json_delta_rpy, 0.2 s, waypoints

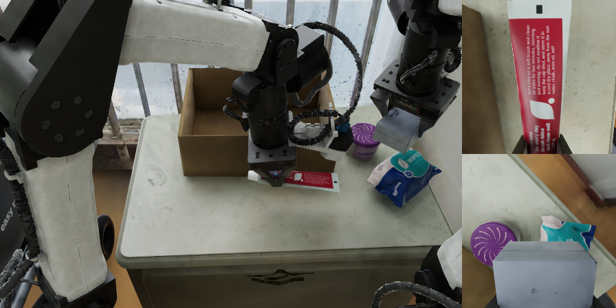R 300 -248 122, 14 -14 -98, -69 -72 1, 56. L 227 -34 77, 2 -15 -99, -100 6 -3, 23. Camera -197 26 550, 71 2 -71, 1 -100 -2

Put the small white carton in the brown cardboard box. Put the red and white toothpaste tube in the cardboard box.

{"right": {"position": {"x": 11.1, "y": 15.5, "z": 24.4}, "rotation": {"roll": 1.4, "pitch": 1.5, "yaw": 8.5}, "grip": 0.53}, "left": {"position": {"x": 24.0, "y": 12.8, "z": 56.4}, "rotation": {"roll": -0.9, "pitch": -3.0, "yaw": 0.0}, "grip": 0.18}}
